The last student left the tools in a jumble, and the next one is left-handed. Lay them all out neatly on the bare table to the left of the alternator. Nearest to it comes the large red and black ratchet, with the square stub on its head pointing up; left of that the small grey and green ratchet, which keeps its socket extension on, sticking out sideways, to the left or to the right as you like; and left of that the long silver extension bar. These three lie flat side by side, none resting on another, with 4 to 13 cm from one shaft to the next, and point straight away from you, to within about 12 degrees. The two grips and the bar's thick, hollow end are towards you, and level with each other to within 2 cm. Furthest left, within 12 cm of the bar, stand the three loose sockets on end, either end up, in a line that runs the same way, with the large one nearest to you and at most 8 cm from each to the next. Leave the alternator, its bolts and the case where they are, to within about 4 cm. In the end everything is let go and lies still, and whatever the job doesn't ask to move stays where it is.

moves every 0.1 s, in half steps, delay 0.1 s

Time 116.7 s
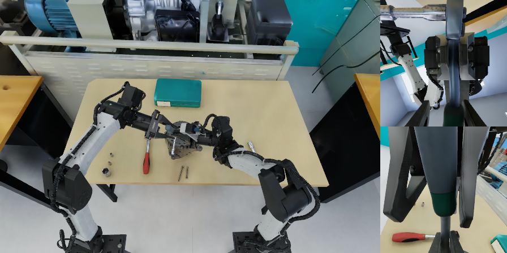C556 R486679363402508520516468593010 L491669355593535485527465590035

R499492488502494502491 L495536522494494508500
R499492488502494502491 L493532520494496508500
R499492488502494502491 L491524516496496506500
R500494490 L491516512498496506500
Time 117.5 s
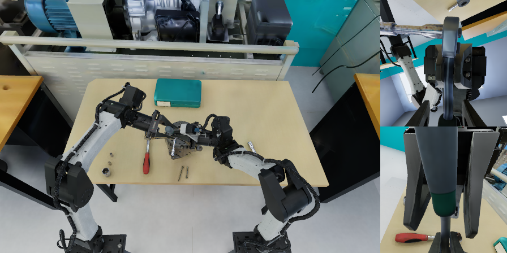C556 R485679361402508517513468594010 L490671357592536485527469591035

R500494500 L494506508502498504465
R500494500 L496508506502498502483
R502494500 L496508504500498502483
R502494500 L496508504500498502483
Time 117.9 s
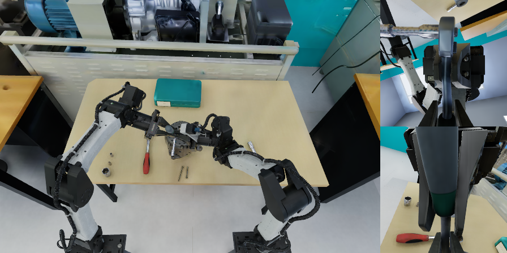C556 R485679361402508517514469594010 L490671357592536486527467590018

R502494500 L496508504
R500496500 L496508504
R500496500 L496508504
R500496500 L496508504
R500496500 L496508504
R500496500 L496508502
R502496500 L496508502
R500496500 L496508502
R500496500502500500524 L496506502
R502496500502500500524 L496506502
R502496500500500500518 L498504500
R500508500492500498500 L511488487498506494490
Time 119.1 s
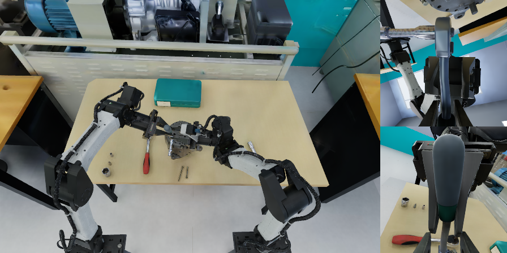C556 R486676361402505517514463592032 L487675360591541490524469592017

R500518502488500497500 L517480481500508492490
R500520502488500497500 L515478483502508492490
R520518499488500497500 L515478485502508492490
R540516496488500497500 L513478487502506492490
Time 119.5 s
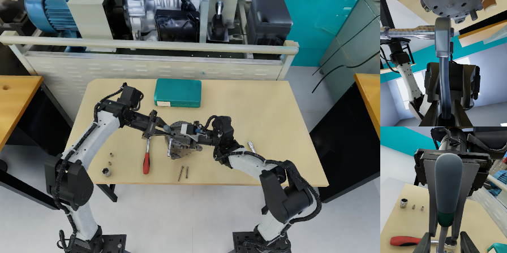C556 R486676361401505516514463592032 L488675359591540488525470592017

R568516493488502495500 L510480492502504492490
R584508492488504495500 L506482496502502494490
R559506487490500496500 L502486498
R548520496484504491500 L492488500510498504490
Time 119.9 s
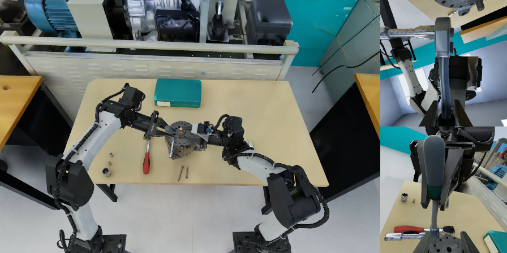C556 R498676362402506521518465592032 L489674358592538486526470592017

R546538508473510483500 L484486499517494511490
R553552516467516480500 L470488497527494523490
R555552519465520478500 L454490496538492532490
R551552518463522476500 L442494497548496538490
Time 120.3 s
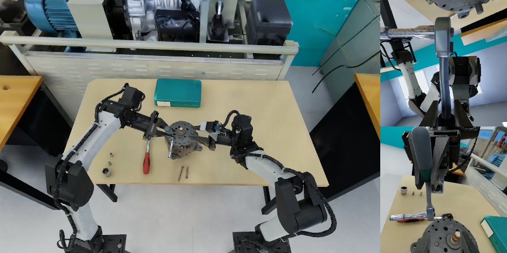C556 R506680363404514526521474594032 L487674358589543489527468591017

R551550520465524476500 L432500499552500542490
R553542522467526474500 L428516501552506546490
R553536520469526473500 L420530506552510548490
R555534517469526473513 L416542506550514550490
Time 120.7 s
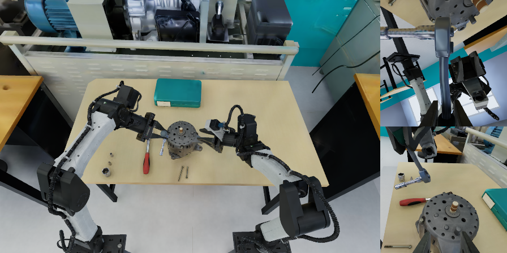C556 R512686366409527532529486595032 L482675356582556495535457583017

R557536513467526474513 L416546504548518552490
R559538511467524474507 L418554502546522552490
R558536509467524474500 L418564500545522554490
R558534507469524471500 L416576502543522554490
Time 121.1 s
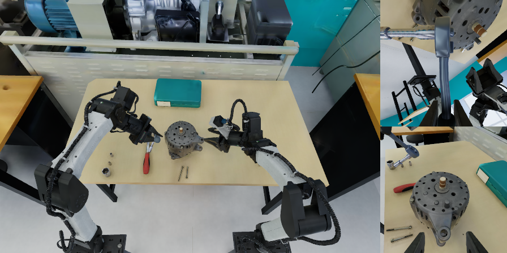C556 R521691368417542537539496592045 L475682357570571500551450570017

R558536507469526471500 L416580506543522556490
R560538509467526472500 L419578518547522556490
R563540511467526472500 L421574528551524554490
R565544511465526472500 L423568534553526554490
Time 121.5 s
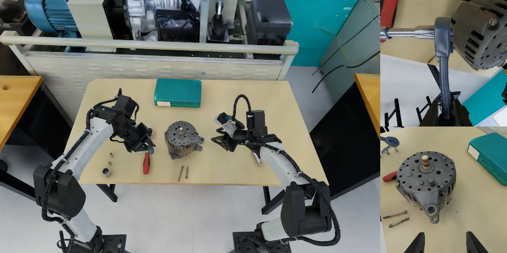C556 R529694370428556541550501586045 L466695355554584501569455557017

R562552509463526472500 L424564540555526553490
R564560503461526472500 L424560544555526553490
R564558501461526472500 L424558544555528553490
R566554499461526472500 L426552546555528553490
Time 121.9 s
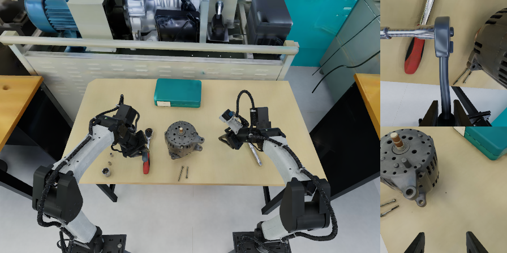C556 R539699372442570541562505578045 L457708356536593511585463538017

R566550497461526474500 L426548546555528555490
R568550493459528474500 L428540545553526556490
R568550491457528474500 L428532545551526554490
R568550491457530474500 L432524543546522550490
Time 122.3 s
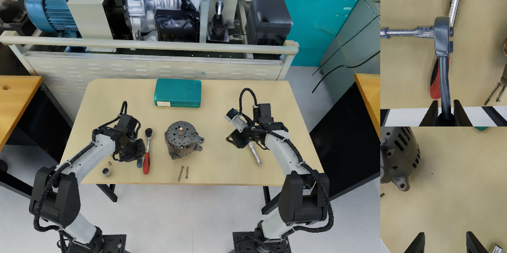C556 R548703374456582537572507569045 L451719357521596520595475519017

R568548491457530474500 L436518543544520548490
R567548487457530474500 L440514539540516544490
R569546487457530476500 L444512537538514542490
R571546485457532476500 L452516534534508536490
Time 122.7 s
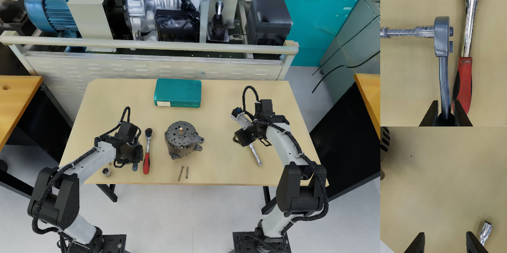C556 R557707375470590530581508559045 L445726358511595528599487507017

R571544485457532474500 L458522534529506531490
R571544481457532474500 L464522534527502525490
R571544479457530474500 L467524532523500521490
R571544475457530474500 L469526529519498519490
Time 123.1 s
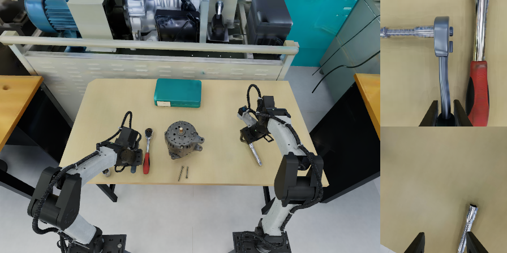C556 R566711377483596521588506546045 L444730359508594534600491503017

R569544473457528474500 L469526527517496519490
R555538471463524480500 L469524523515496519490
R541538470467518484500 L467522520513496519490
R531538469471514487500 L467516518513496519490
